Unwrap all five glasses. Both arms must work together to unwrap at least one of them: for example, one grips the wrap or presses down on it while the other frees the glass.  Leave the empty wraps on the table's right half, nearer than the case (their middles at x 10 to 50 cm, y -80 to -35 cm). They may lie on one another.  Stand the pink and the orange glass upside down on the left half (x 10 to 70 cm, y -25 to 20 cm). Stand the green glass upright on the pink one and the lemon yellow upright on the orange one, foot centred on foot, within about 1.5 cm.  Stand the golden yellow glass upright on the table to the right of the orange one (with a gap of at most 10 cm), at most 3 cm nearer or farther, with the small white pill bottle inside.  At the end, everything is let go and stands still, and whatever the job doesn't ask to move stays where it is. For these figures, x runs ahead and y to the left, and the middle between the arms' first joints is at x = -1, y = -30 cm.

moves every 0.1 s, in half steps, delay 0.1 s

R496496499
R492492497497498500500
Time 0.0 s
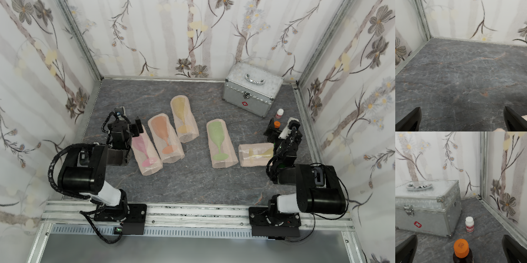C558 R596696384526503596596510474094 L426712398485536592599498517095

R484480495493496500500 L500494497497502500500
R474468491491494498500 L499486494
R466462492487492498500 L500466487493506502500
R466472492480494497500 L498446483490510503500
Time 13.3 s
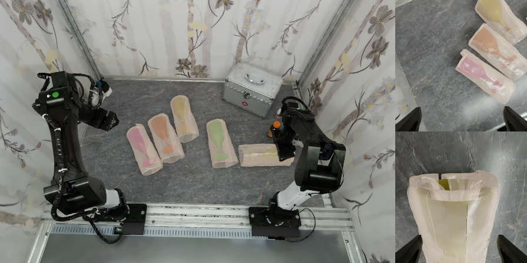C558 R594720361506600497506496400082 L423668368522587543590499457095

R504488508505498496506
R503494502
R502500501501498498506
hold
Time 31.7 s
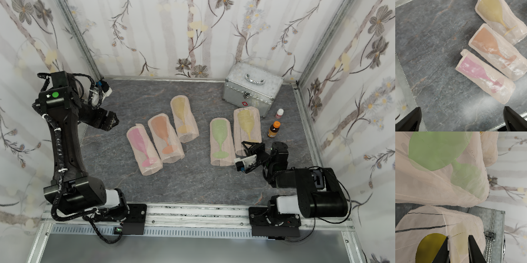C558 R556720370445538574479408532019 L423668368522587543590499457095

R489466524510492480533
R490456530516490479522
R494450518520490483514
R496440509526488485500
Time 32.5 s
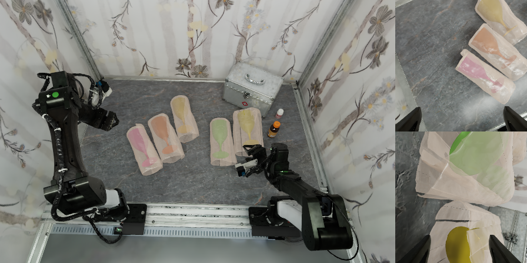C558 R559724362452557567471418549065 L423668368522587543590499457095

R492428484526482495500
R486418489526482495500
R471388508526482495500
R461354528531482496500
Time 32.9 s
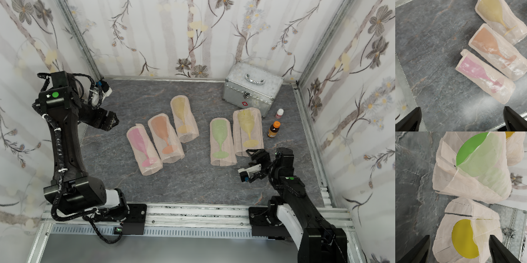C558 R561721355453558566471419550065 L423668368522587543590499457095

R464364538534484495500
R467368537532488497500
R469372537530492497500
R467364540534492498500
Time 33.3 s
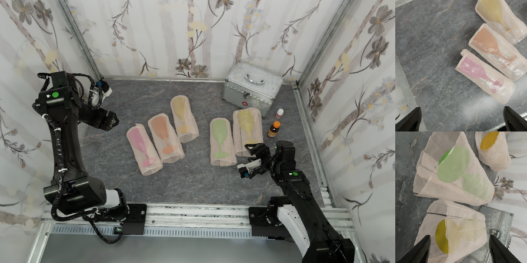C558 R557710356451558565469419549065 L423668368522587543590499457095

R469366544537492498500
R478394536536492499500
R483412532534492501500
R484418531537492501500
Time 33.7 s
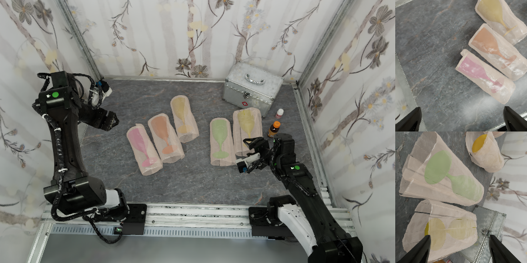C558 R555702357452560564468420550065 L423668368522587543590499457095

R483416532539490502500
R482414534540490500500
R482414534539488502500
R483418532539490502500
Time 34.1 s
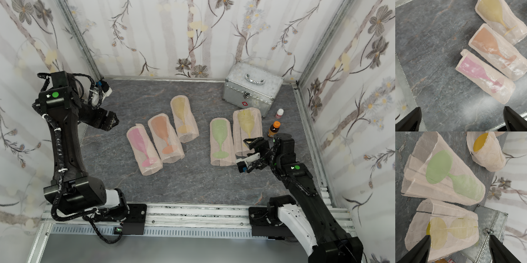C558 R555702358452560564468420550065 L423668368522587543590499457095

R485434529533492503500
R489452522526492502500
R491466518519494502500
R495472514514496501500
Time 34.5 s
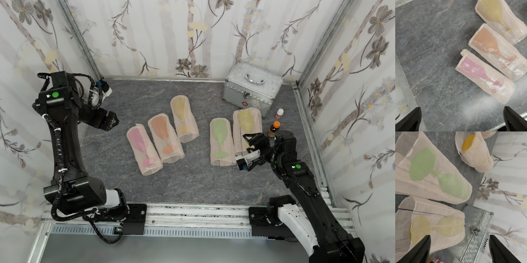C558 R553696360451554568466416542065 L423668368522587543590499457095

R497482510509500502500
R499490504
hold
hold
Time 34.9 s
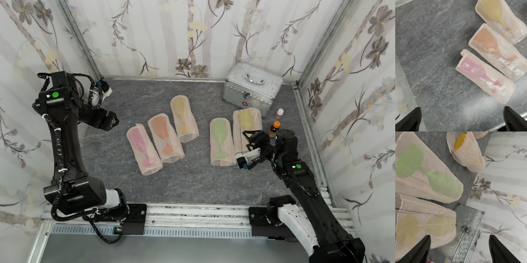C558 R553692362449549571466413536065 L423668368522587543590499457095

R500504500
R501504498
hold
hold
R503504500
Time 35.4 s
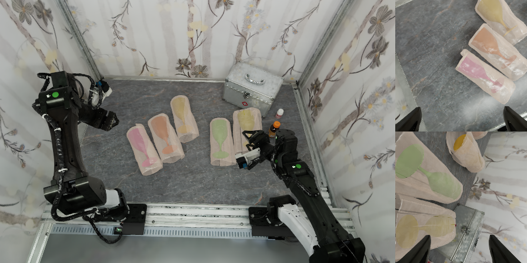C558 R552692362449549570466413535065 L423668368522587543590499457095

R503504500
R503504500
R503504500
R490506497500500500512
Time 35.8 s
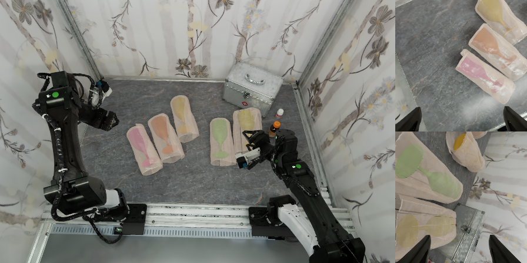C558 R553692362449549571466413536065 L423668368522587543590499457095

R475508493500498500512
R448512489499496502506
R432516486499496502500
R448516493
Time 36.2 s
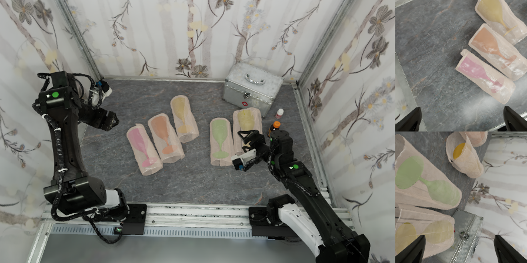C558 R546692359445549568465413534076 L423668368522587543590499457095

R451518495502504501500
R447522497502506501500
R441520495
R435518496502504504500
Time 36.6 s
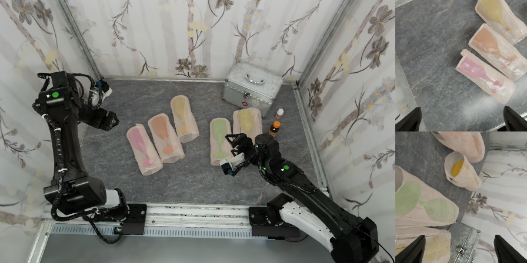C558 R536693357443549566463413533076 L423668368522587543590499457095

R437514500504506505500
R434510498505504506500
R428506496507504508500
R425504496507504508500
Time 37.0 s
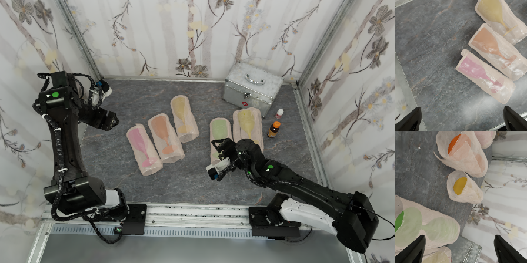C558 R522699353441552561460415533076 L423668368522587543590499457095

R427500497508504509500
R427494497509506512500
R424492495509508514500
R434492495509508514500
